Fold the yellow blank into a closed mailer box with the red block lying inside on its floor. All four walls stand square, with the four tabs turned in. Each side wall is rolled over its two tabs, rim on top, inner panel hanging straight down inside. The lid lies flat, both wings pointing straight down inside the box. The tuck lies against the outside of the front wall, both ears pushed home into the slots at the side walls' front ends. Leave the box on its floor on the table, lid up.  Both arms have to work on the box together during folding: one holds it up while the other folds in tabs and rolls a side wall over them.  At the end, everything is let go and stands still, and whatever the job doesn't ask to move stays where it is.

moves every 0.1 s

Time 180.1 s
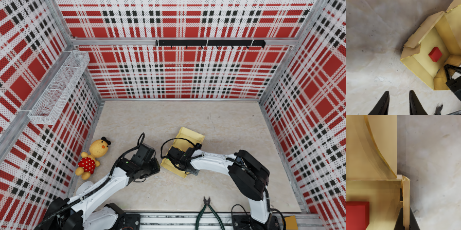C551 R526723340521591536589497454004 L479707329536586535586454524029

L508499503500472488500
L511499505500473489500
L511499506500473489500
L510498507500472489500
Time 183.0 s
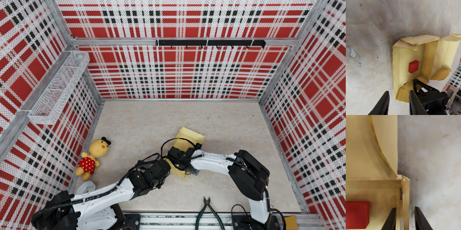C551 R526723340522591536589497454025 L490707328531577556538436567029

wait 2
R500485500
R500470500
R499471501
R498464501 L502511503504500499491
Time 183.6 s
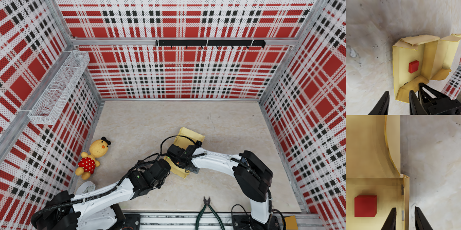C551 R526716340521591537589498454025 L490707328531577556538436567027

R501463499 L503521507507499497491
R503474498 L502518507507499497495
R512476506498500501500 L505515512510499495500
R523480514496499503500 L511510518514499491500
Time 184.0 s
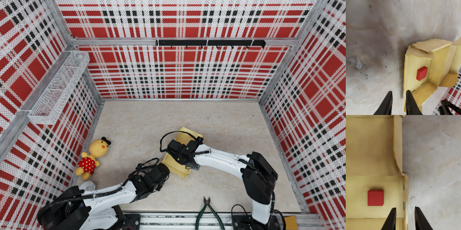C551 R526707341520591537589500454025 L489716328531575559537433565021

R529478522494499505500 L509507515512499493500
R530477525494498507500 L508498512509499494500
R522487528492496506514 L510485512508500494500
R512495532492494505514 L508486509506500496500
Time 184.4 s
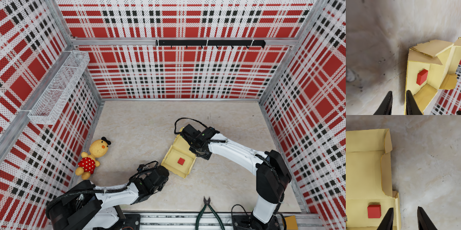C551 R537700350515593533587503450035 L490719330534570563534429561021

R503500530493494504508 L504491506504500498500
R501508528492494503500 L505496508503500498500
R501513523491494501500 L506499510503500499500
R502513521492495501500 L505503510
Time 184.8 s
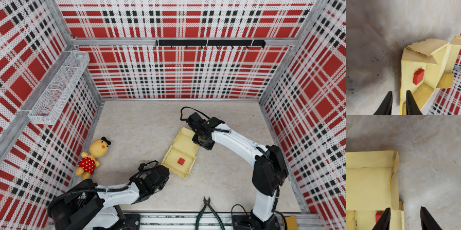C551 R540698360511595529587504452040 L491719331534568564534427559021

R502511519493496501500 L504504510
R500510515494496501500 L505501510
R498510510495496501500 L505498508
R497511505496497501500 L506499508
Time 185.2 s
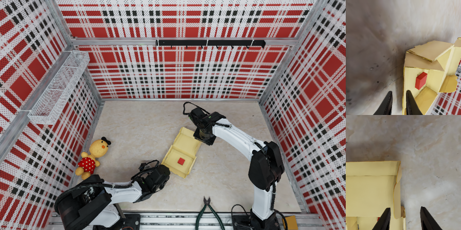C551 R541698365510596527588504453040 L492721333534568565534427559021

R497511502496497501500 L506500509
R496511502497498501500 L506502510
R496511503497498500500 L507502510
R497511503497498500500 L508501510
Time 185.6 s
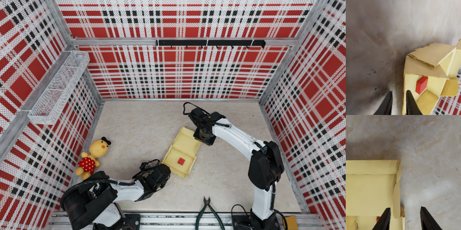C551 R541699364510596525589503454040 L492723335533568565534427559021

R497509503 L508500509
R498505502 L507499507
R498501502 L506498505
R498499502 L506498503500501498480
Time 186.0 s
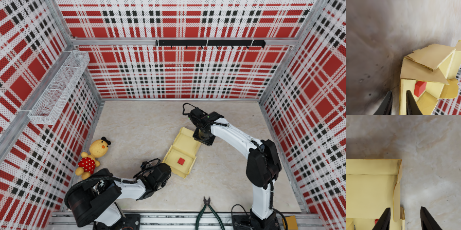C551 R541701365509597523589502455040 L493723336533567566534426559014

L505498502499501498480
L504499502499501498494
L501504498497501500500
L501504499
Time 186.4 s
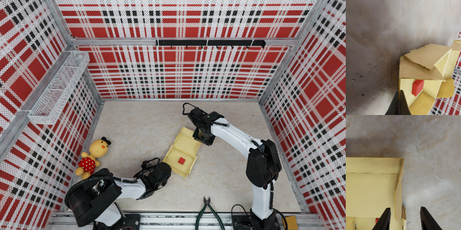C551 R540701365509597523589502455040 L494722337534566567532425558002

L501502499
L501502499
L501502498
L500502499
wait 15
L500499500493500504499
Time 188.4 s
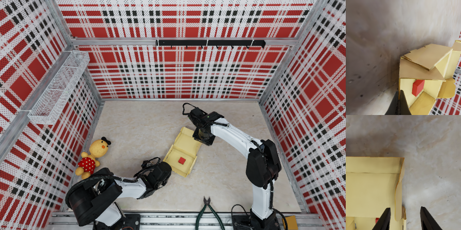C551 R540701365509597523589502455040 L494722338534567566532426559002

L501497501485500508499
L501497501479500511499
L499498498477501513499
R496508498500501500500 L496501496476501514499
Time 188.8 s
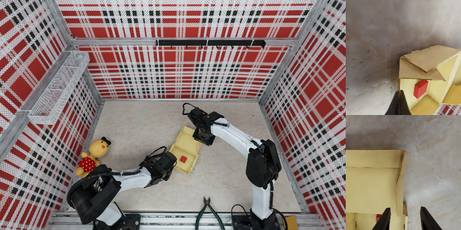C551 R540701365509597523589502455040 L497721340528581552538441571002

R492515497 L494503494477501514499
R492517497500502500500 L494502493482501511499
R494521495 L494501493482501512499
R498521495 L494500494482501512499
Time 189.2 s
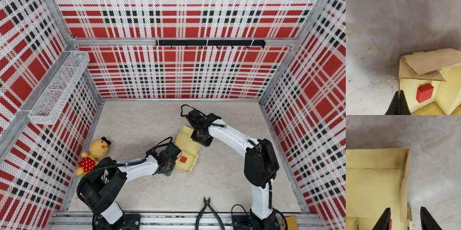C551 R538705365509597524589503454040 L497721341520592535543460581002

R500518495 L494500495484501511499
R501516496 L493501494486501510499
R500515496 L493501493487502509499
R500515496 L493501494486502510499
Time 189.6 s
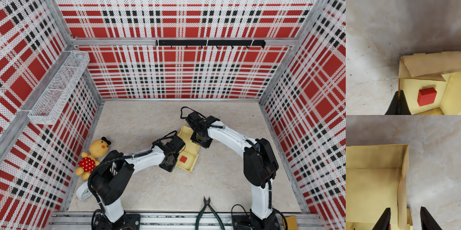C551 R538708365509597524588504453040 L498720342513597522545474586002

R500515495 L492501494487502509499
R503513494 L493501494483502511499
R506511493 L493501495480502513499
R506508494 L493502494483502512499
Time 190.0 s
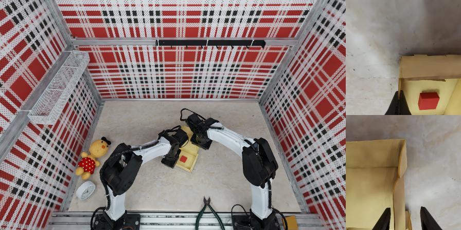C551 R538711364509597523588503453040 L498720343504600507546492589002

R504504495 L492502492489502508499
R503501497 L491502491495503505499
R503501496 L491502491496502504499
R504501496 L491502491496502504499
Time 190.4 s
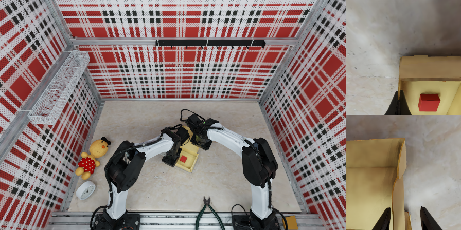C551 R538712364509597523588503453040 L498720343502600503547496588002

R503501496 L491502491497502504499
R503499497 L492502491497501504499
R502497498 L492502492497501504499
R501497499 L492502492497500504499
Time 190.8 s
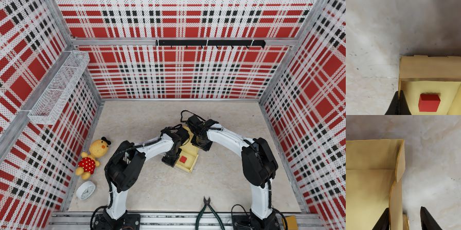C551 R539713363510597522588501453040 L498720342501600501548498588002

R501496500 L493502493497500503499
R500494501 L497501497
R499495501
R499496501
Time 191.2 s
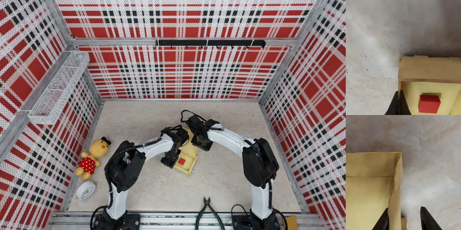C551 R539712363510597523588502453040 L496720341499600499548501588002

hold
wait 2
R502499498
R505498497
R508498495500499500500
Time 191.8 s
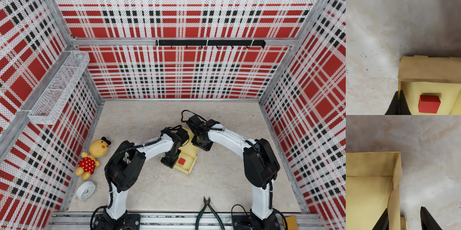C551 R540712363510597523588503453040 L496720341499600499548501588002

R510498494
R507499495
R505501498
R500502504
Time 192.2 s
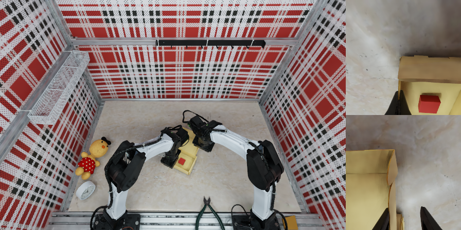C551 R541710361509597524588504453040 L496720341499600499548501588002

R497503510
R504504523
R511507535
R517514535497498498500
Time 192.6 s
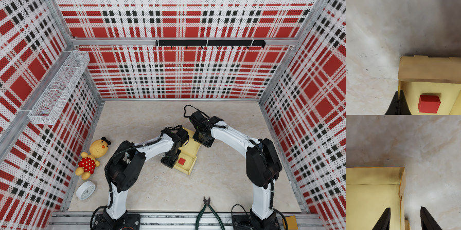C551 R542708369508596528587507452040 L496720341499600499548501588002

R516517520496497497500
R509516505495495498500
R505512498496495499500
R505512495496496499500
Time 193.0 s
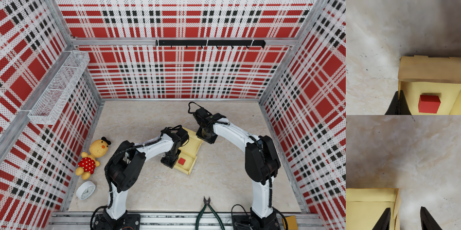C551 R546710372510596526588504452040 L496720341499600499548501588002

R505512493496496499500
R506509493497497500500
R505506496498497500500
R503503497498498501500
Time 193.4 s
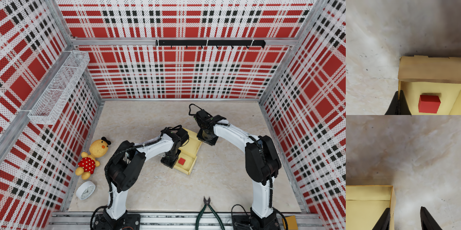C551 R548712371510596525588503453040 L496720341499600499548501588002

R497498498498498501500
R492495498498498501500
R487481493498498501500
R483468488
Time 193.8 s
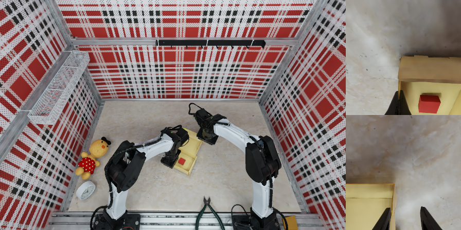C551 R546709371510596525588503453040 L496720341499600499548501588002

R485474488
R492483489
R499493493
R501498496
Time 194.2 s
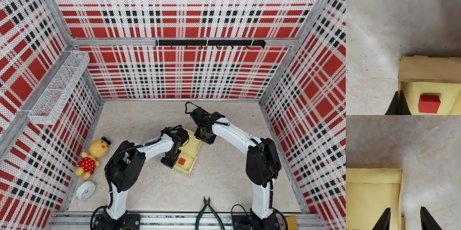C551 R543704368509596525589503455040 L496720341499600499548501588002

R500498498
R499498500
R499498500
hold
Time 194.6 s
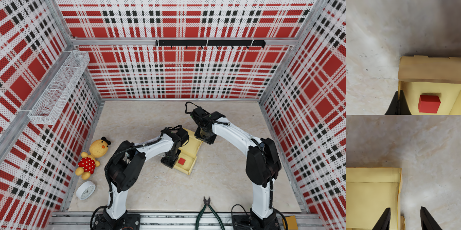C551 R543703368510596525589503454040 L496720341499600499548501588002

hold
hold
hold
hold
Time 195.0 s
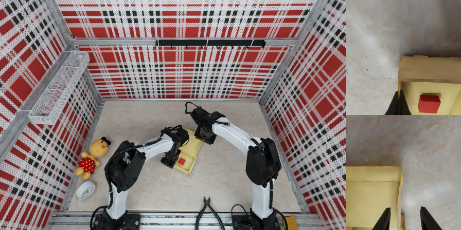C551 R543703368509597524589503454040 L496720341499600499548501588002

hold
R502503500505493501460 L501501501501500500515
R503506499509486502460 L501501501501500500515
R505508497513480503484 L501489502501500500511
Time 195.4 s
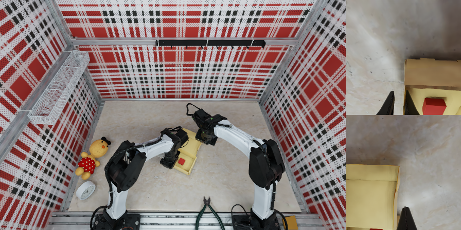C551 R545706366507596526591504459000 L495722339497600497548504588016

R503505501516476504500 L505474506503500498500
R499504507519474506500 L506462508503500498500
R496504509520473506500 L507455509504500497500
R495504509520473506500 L507461509511500493485
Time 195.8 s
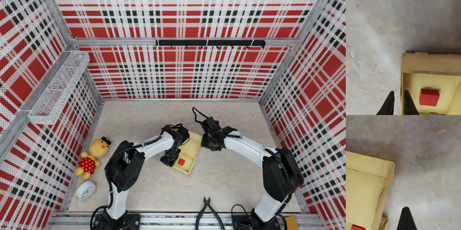C551 R548709363496592539597512480000 L495716339496600496548505588010

R494503509521472506500 L505470507517501490485
R494501509521472506500 L505477507522501487500
R494501509522472506500 L509480514527502485500
R493499509522471506500 L514481522530502484500
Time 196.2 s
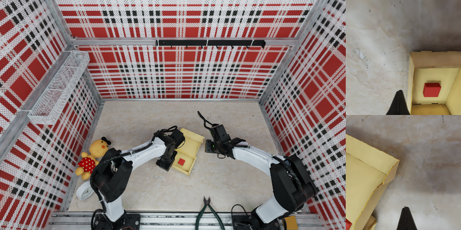C551 R550712362482585549598518505000 L492714336504600507548492587000

R492499507522471506500 L517480526531502483500
R492498506523471506500 L519478528532501483500
R492497505523470506500 L519476529533501482500
R492496504523470506500 L519475527528501486500
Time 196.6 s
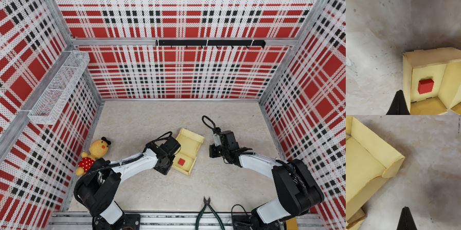C551 R552715362466577554593520530000 L492715336515596525548471583000

R492495503524470506500 L519474527522500489500
R491495501524470507500 L518473526517500491500
R491496499524469506500 L514476521513500493500
R491498498524469506500 L512478518511500494500
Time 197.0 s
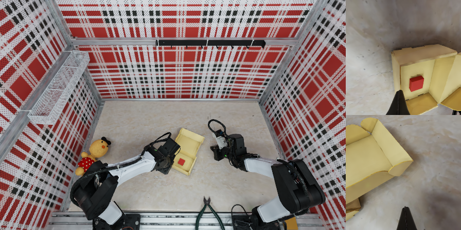C551 R553716362449564557582518554000 L494713339519593533546462580000

R492502495523469505500 L511479516511500495500
R492504492521470505500 L510480514509500495500
R492502491520471505500 L508484511507501496500
R491500491518476505500 L505489507504501498500
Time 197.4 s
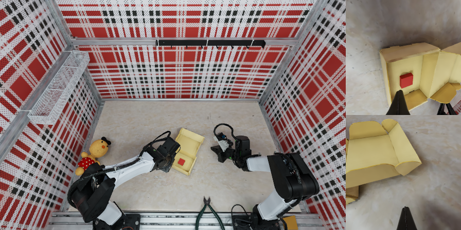C551 R554717362434553552567512573000 L496709342522589539545455577000

R492501489517476504500 L503494505
R493503488517476504500 L502497502
R495505488515479504500
R494503490511484503500
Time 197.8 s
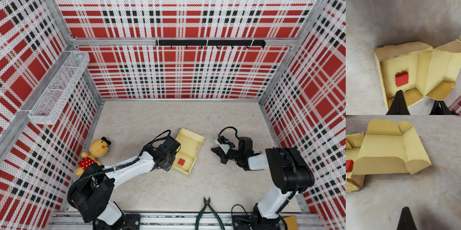C551 R554719361424546546554505584000 L497708343523589541545453576000

R493498493509488503500
R493497495507491502500
R495498496506494502500
R496500497504495501500
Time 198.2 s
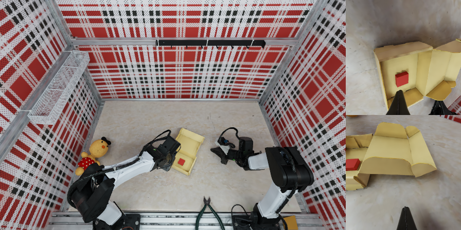C551 R553718360421543544549501587000 L497708343523589541545453576000

R496501496503496501500
R497502496502497501500
R498502497
R499502497
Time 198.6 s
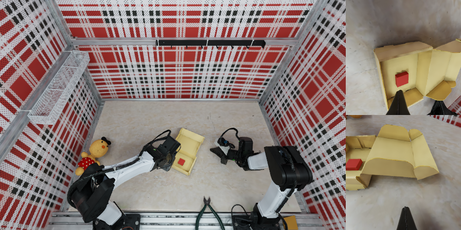C551 R553718360419541543546499589000 L497708343523589541545453576000

R499502497
R500503497
R500503497
R500502498
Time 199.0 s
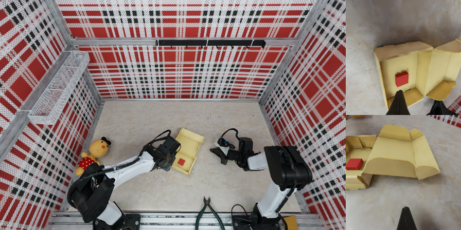C551 R552718360419541542546499589000 L497708343523589541545453576000

R500502499
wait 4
R487508500502500504500 L504510508497500501500
R474515501504499509500 L507519516494500503500
R473515501504499510500 L507521517493500503500
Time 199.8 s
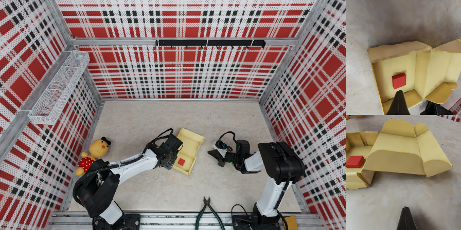C551 R548724358417538540544502590000 L499710346521590539546456577000

R482501506506500508500 L504531512494500502500
R494486511507502505500 L501537508497500501500
R499489509504503503500 L502536506
R499493506502502501500 L500534503
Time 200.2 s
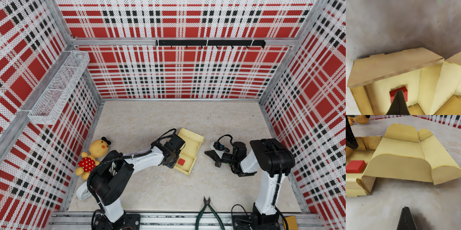C551 R546724359415532542544500590000 L501719349520591536547459578000

R499495504 L498529500
R493497507 L497526499
R486497510501502501500 L496527499
R488497510 L496522498
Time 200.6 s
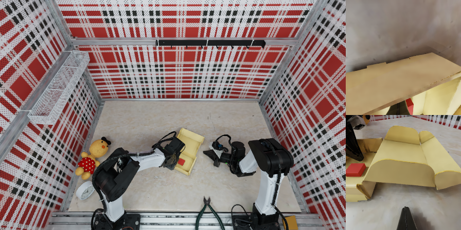C551 R543723359415532541544501590000 L502725349520591537547458578000

R488497513 L495516498
R490497514 L495511497
R489497515 L493512495497500501500
R492498511 L492512494497500501500
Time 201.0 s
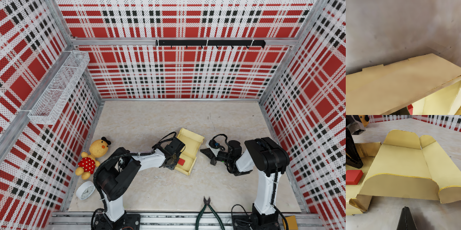C551 R539723362415531542544500590000 L502726350521590538546457577000

R494499510501501500500 L492512494496500501500
R494500510 L494510495497500501500
R492500510502501501500 L494510494497500502500
R491500509 L493510494497499502500
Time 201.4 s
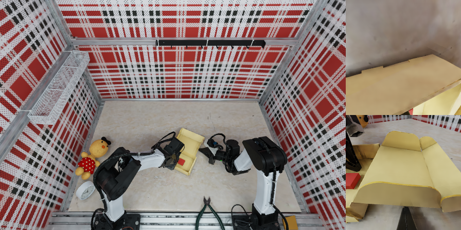C551 R537723363415531542544501590000 L502726350522590538546456577000

R492499509 L493510494497499502500
R494497510 L493510494497499503500
R497496509 L493510494497499503500
R499497508 L493510494496499503500
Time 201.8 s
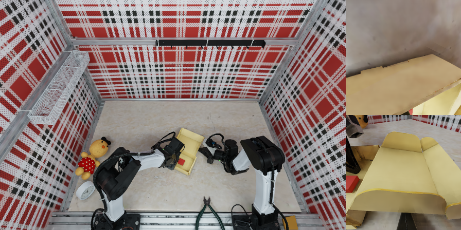C551 R536723364415530542544501590000 L502726350523590538546456577000

R499498507 L493510494496499503500
R499498507 L493510494496499503500
R499498506 L493510494496499503500
R499498506 L493510494496500503500
R499497504 L493510493496500503500
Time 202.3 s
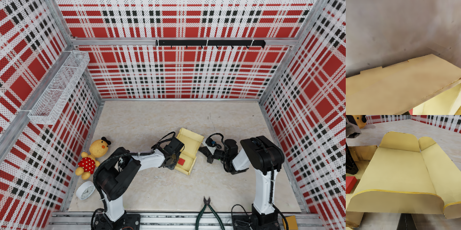C551 R536723365415530543545500589000 L502726351523590538546456577000

R499498503 L493510493496500503500
L493510493496500503500
L493510493496500503500
L493510493496500503500
R498492503502500503500 L494510493496500503500
R497486506503500505500 L493510493496500503500
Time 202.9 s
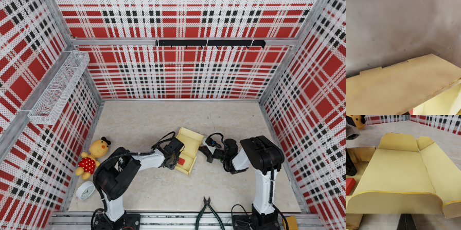C551 R536722366415529544546500589000 L502726351523590538546456577000

R496481508504500508500 L493509493496500503500
R495478509505499509500 L494510492496500503500
R494476505505499510500 L494510492496500503500
R493474502505498510500 L494510492496500503500
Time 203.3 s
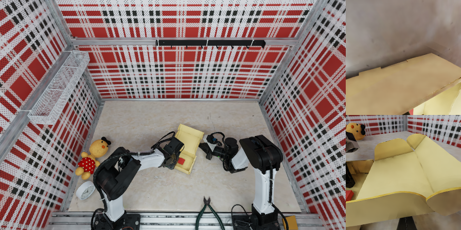C551 R534717369414521546547499588000 L502726351523590538545455577000

R492471497503496507500 L494509492496500503500
R490470494502494505500 L494510492496500503500
R489468490500492501500 L494510491496500503500
R488463487500491499500 L494510491496500503500
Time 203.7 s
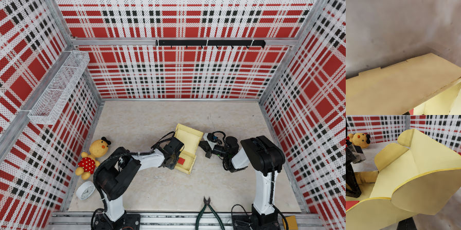C551 R532710368412516544544500590000 L502726351523590538545455577000

R487466482497491492500 L494510492496500503500
R486473478493491485500 L494509492496500503500
R485485475490492480500 L494509491496500503500
R488497475489493478500 L494509491496500503500
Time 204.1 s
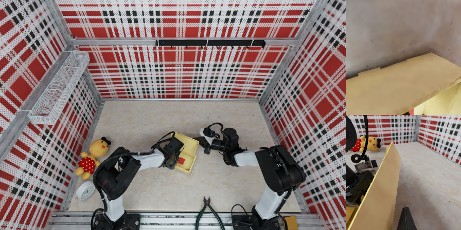C551 R526696365410524536536495593000 L502726351523589538545455577000

R493510476487495478500 L494509491496500503500
R500519479487498482500 L494509491496500503500
R501517481489498485500 L494509491496500503500
R501512483492498487500 L494509491496500503500
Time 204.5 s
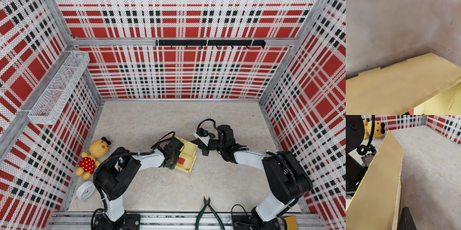C551 R523699360414541530533499594000 L502726351523589538545455577000

R498504485495497489500 L494509491496500503500
R498499486497497491500 L494509491496500503500
R498497487498497491500 L494509491496500503500
R498497487498498492500 L494509491496500503500
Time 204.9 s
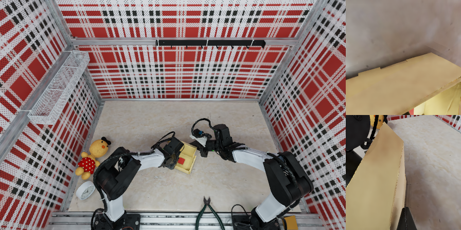C551 R521700358417549527531500595000 L502726351523589538545455577000

R499496489498498493500 L494509491496500503500
R501496490499498495500 L494509491496500503500
R503496493499498496500 L494509491496500503500
R503495494500499497500 L494509491496500503500
